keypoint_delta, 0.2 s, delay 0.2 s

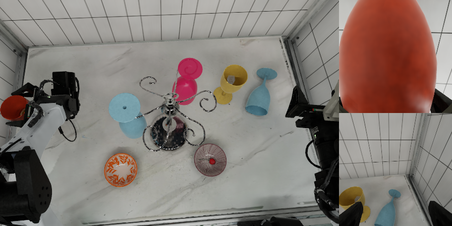R 379 492 225, 10 19 98, 99 -5 -10, 92. L -465 637 225, -100 7 -5, 5 1 -100, 91. Camera 802, 2 95 32, 100 -2 0

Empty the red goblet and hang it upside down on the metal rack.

R500500500500500500500500500 L498504500500506497501509506
